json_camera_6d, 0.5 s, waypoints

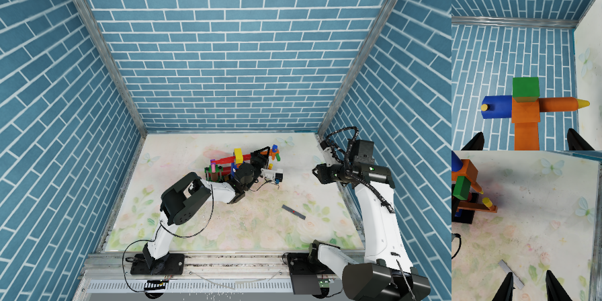R 360 79 716, -14 5 99, 97 -18 14, 30. L 185 20 825, 62 -65 45, 10 63 77, 78. Camera 861, -1 -64 -77
{"right": {"position": [0.360, 0.079, 0.716], "rotation": [-0.188, -0.982, 0.021, 0.973, -0.183, 0.144], "gripper": 0.030}, "left": {"position": [0.185, 0.020, 0.825], "rotation": [0.779, 0.427, -0.458, 0.105, 0.632, 0.768], "gripper": 0.078}}

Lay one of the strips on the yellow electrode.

{"right": {"position": [0.360, 0.079, 0.716], "rotation": [-0.189, -0.982, 0.022, 0.972, -0.184, 0.144], "gripper": 0.030}, "left": {"position": [0.161, 0.027, 0.790], "rotation": [0.782, 0.427, -0.453, 0.104, 0.628, 0.771], "gripper": 0.078}}
